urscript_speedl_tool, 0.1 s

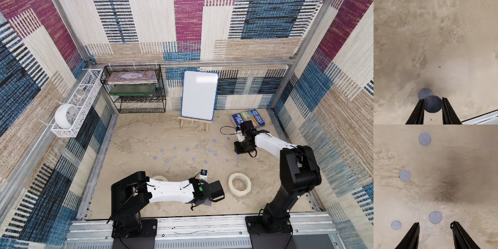R 290 854 498, -6 96 29, 98 1 17, 39. L 59 863 247, 14 95 28, 97 -8 -21, 24. Camera 908, -1 78 63, 100 2 0

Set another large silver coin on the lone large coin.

speedl(in_tool([0.000, 0.000, 0.000, 0.00, 0.00, 0.00]), a=5) # right
rq_move(146) # right
speedl(in_tool([-0.020, -0.014, 0.038, 0.08, -0.09, 0.07]), a=5) # left
rq_move(218) # left
